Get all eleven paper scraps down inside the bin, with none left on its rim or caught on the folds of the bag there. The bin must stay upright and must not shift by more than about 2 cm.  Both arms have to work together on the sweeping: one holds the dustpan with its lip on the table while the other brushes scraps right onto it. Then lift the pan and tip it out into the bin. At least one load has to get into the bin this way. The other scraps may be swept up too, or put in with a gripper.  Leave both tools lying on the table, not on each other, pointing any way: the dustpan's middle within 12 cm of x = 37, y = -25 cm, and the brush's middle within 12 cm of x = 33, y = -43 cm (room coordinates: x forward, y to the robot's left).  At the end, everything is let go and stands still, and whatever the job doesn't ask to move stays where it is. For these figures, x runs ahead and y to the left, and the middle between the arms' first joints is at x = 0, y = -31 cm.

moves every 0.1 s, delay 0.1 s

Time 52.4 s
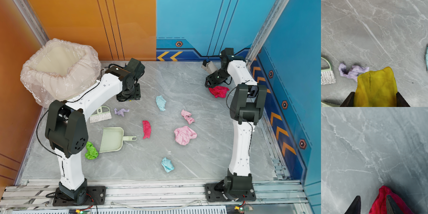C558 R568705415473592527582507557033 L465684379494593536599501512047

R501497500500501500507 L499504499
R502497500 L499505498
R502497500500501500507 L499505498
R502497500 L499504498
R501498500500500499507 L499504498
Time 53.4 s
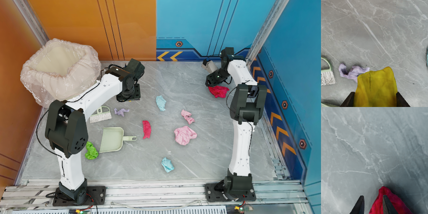C558 R568704416473592528582507557024 L465684379494593536599502512047

R501499499500500499507
hold
R501499499500500499507
hold
R501499499500500500507
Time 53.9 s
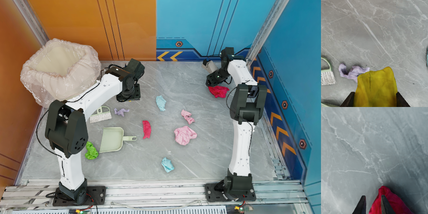C558 R568704415473592528582507557020 L465684379494593536599502512047

hold
R500502499500500500507
R499503499
R500502499500500500507
hold
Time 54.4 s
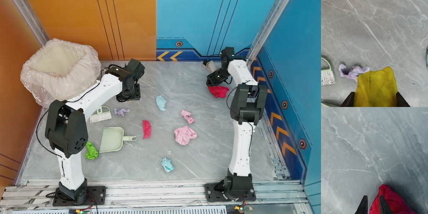C558 R568704415473592528582507557016 L465685379494593536599502513047

R500500502500500500507
R500500502
R500500502501500500507
R500500502
R500500502501500500507
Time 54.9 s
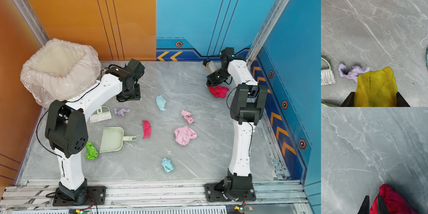C558 R568704415473592528582507557012 L465685379494593536599501512047

hold
R500500501500500500507
hold
R500500501500500500507
hold
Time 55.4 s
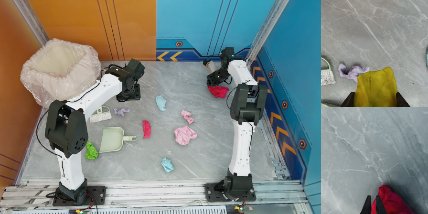C558 R568704415473592528582507557007 L465685379494593536599501512047

R500500501500500500507
hold
R500501500500500500507
R500502499
R500502499499500500507
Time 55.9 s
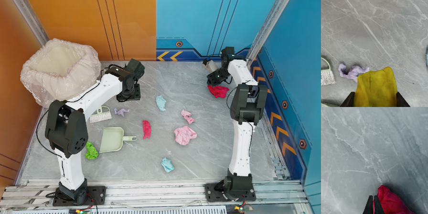C558 R568703416473592529582506557003 L465685379494593536599501512047

R500503499
R500502499499500500507
R500503499
R500502499499500500507
R500503499 L495491502501500501500
R500503499 L490483503502499501500
R500503499 L480464506505498502500
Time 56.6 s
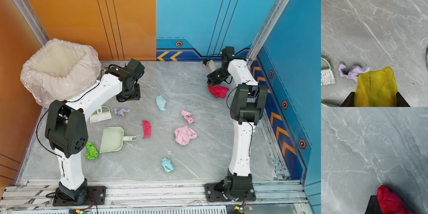C558 R568703416473592529582506557000 L464685379494593535599501513047

R500503499 L473445509508497502500
R500503499 L467428511511497502500
R500503499 L462420510512497503500
R500503499 L458421508512498504500
R500503499 L456426505511498506500
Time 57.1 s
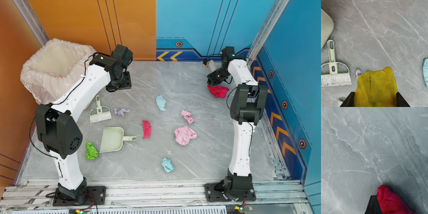C558 R568703416473592529582506557000 L454667385493590543598498520047

R500503499 L454432504510498507500
R500503499 L453434504509498507500
R500503499 L449439506509498506500
R500503499 L447446508509498506500
R500503499 L450467510506498506500
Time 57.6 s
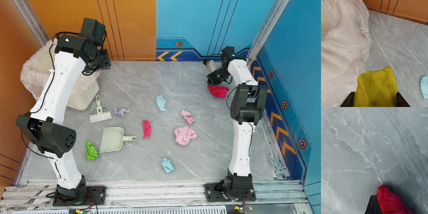C558 R568703416473592529582506557000 L436639389488581557596496526047

R500503499 L456482513503499506500
R500503499 L464491515501501505500
R500503499 L467494518501502504500
R500503499 L466494518503502503500
R500502499 L466494517503501502500
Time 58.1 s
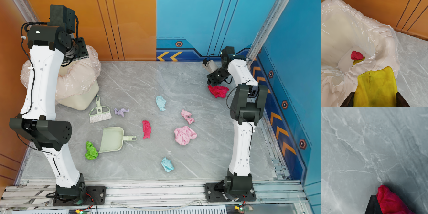C558 R568703416473592529582506557000 L417631394480577560594498533047

R500502499 L465495519504501502500
L465496523505501501500
L467500522504502501500
L468505523503501501500
L472509523503501501500
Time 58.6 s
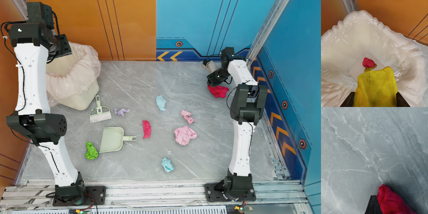C558 R568704415473592528582507557000 L400632398477577560592498538047

L476510521502501501500
L482508519502502501500
L491510515501502500500
L498510511
L502509508501503500500
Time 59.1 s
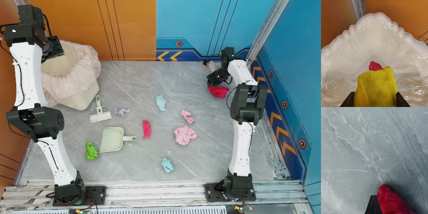C558 R568704415473592528582507557000 L390639402476579557591498541047

L503505506501502501500
L502490506505502501500
L502491505505501501500
L502494505505501501500
L502496504505501501500
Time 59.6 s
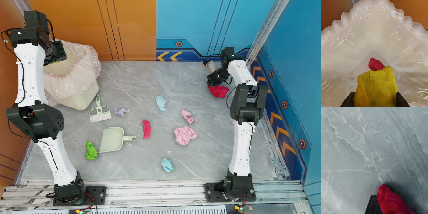C558 R568704415473592528582507557000 L391646402477582552591499541047

L502490504507501502500
L502481504509502502540
L502475505509502502540
L502474505509502502529
L502477504508501502507
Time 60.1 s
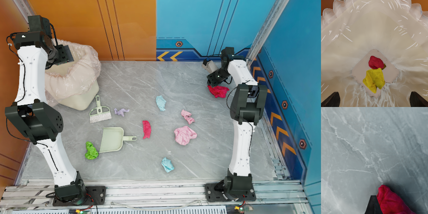C558 R568704415473592528582506557000 L391650402478583551591499541087

L502478504508501502500
L503479503507501502500
L503484502505501501500
L502492501
L500498502
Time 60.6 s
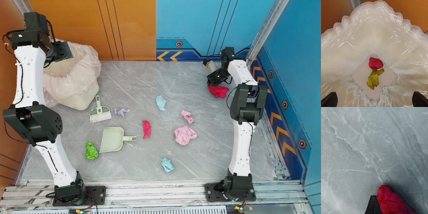C558 R568704415473592528582506557000 L390645403477579556591498541092

L500502501
hold
L500503500
L501503500
L501503500
L500503500
L500503500
L500503500
L500503500
L500503500
L500502500
L500503500
R500490500500500500490 L507498496499501500500
R500480500 L515493492
R501469499500503500500 L526488484498503501500
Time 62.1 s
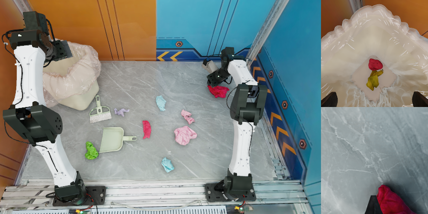C558 R568703415473592528582507557000 L391644403477579557592498540092

R503463498500506500500 L534483477498503501500
R504466495499508500500 L533479473
R505472493498512500500 L531481469498500501500
R506474494499515500500 L529487468497499501500
R507474495500516500500 L529495469495499501500
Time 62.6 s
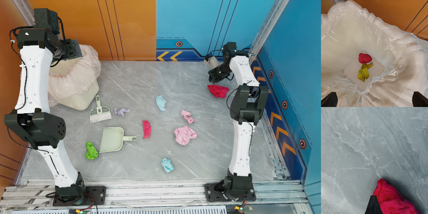C558 R569697415475593528586507551000 L406637398482578559595498532092

R508473495502517499540 L531499469495499502467
R508472496503518499540 L532501469495499502467
R508473498504518499540 L530502469495498502481
R509474502505518499540 L529504470496498502500
R508476502505518499540 L528508470496498502500
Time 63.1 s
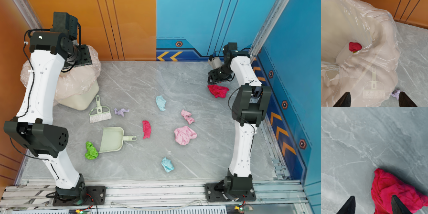C558 R571696412482594528594508534056 L422636389485581557597500526059

R508477502505517498526 L526511471496498502500
R507477501506517498510 L526515474496498502500
R507476502506518498500 L524518476497497501500
R506476502507518499500 L523521478497497501500
R507476504507518499500 L522522480498497501500
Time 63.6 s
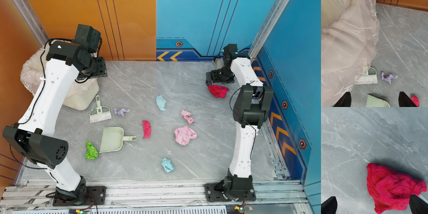C558 R574696411489595530599506515092 L436643378487584552598503520059

R507477503507518499500 L522523483499497501500
R507477503507517498500 L521523484500498500500
R507478502507517498500 L521524484500498500500
R507478502507518498500 L520525485500498500500
R507477502507518498500 L520525485500498500500
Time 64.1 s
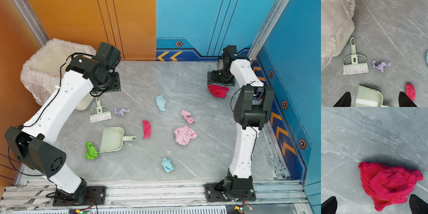C558 R576697409497595531600505496092 L448654370490587548599503515059

R508478502507518498500 L520526486500498500500
R508478502507518498500 L520527485500498500500
R508478502508518498500 L520526486500498500500
R508479502508518498500 L520527485500498500500
R507479501508518498500 L519528486501498500500
